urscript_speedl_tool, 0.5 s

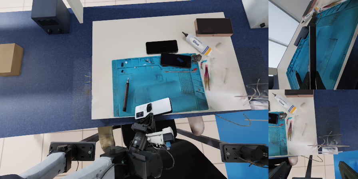R 552 322 114, -1 89 45, 100 1 1, 92. L 69 522 0, 42 37 83, 46 70 -55, 11. Camera 619, 0 98 21, 100 0 0

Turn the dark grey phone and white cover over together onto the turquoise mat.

speedl(in_tool([0.000, 0.000, 0.000, 0.00, 0.00, 0.00]), a=5) # right
rq_move(0) # right
speedl(in_tool([0.005, 0.104, 0.026, 0.24, 0.04, 0.61]), a=5) # left
rq_move(255) # left
